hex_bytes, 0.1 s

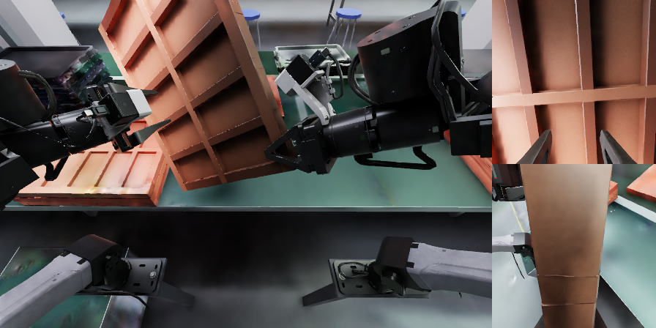R 46 246 223, -77 57 28, 54 35 77, 24. L -165 225 306, 71 17 68, 34 76 -56, 49. Camera 551, -1 79 62, 100 1 0

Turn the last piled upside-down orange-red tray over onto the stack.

800800800800800800FFF7FC804802800800800754
